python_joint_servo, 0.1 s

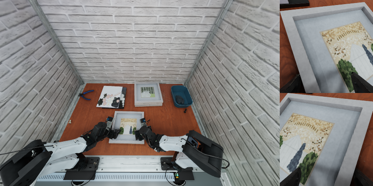R joints 55 83 19 19 15 31, 215 -67 26, 60 42 -68, 38 -90 -22, 87. L joints -37 72 10 19 0 -17, 224 128 26, 58 -44 -68, -42 -88 22, 83. Camera -45 -57 802, 63 -1 -78, 0 -100 1
right.servo_j([0.967, 1.444, 0.329, 0.334, 0.264, 0.545])
right.gripper.move(0.087)
left.servo_j([-0.649, 1.254, 0.176, 0.329, 0.001, -0.295])
left.gripper.move(0.083)

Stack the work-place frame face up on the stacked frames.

right.servo_j([0.971, 1.440, 0.385, 0.269, 0.237, 0.540])
right.gripper.move(0.086)
left.servo_j([-0.664, 1.224, 0.214, 0.256, 0.024, -0.305])
left.gripper.move(0.082)
